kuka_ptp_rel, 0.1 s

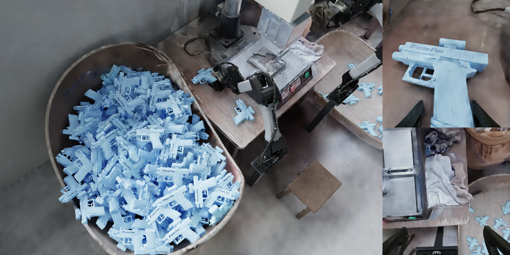R joints -14 78 97 -84 -5 -12, 273 -373 304, 44 -1 -90, -1 -100 0, 93. L joints -17 130 72 22 -23 -13, 550 221 15, 82 15 -55, 16 -99 -3, 61. Camera -111 961 1319, 35 -30 -89, -65 -76 0

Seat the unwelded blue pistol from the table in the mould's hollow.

L: PTP_REL {A1 -0.17, A2 -0.87, A3 -0.29, A4 -0.61, A5 -0.13, A6 -0.10}
L: GRIP(62.1)
